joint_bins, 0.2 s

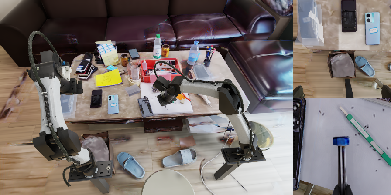R joints 52 130 110 -54 12 32, 344 -24 76, 34 9 -94, 29 -96 1, 8. L joints 13 77 98 -85 5 11, 270 445 313, 45 1 -89, 0 -100 -1, 93. Camera -296 152 901, 64 -7 -76, -10 -99 0

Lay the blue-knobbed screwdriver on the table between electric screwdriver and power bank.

128 128 128 128 128 128 0 128 128 128 128 128 128 255
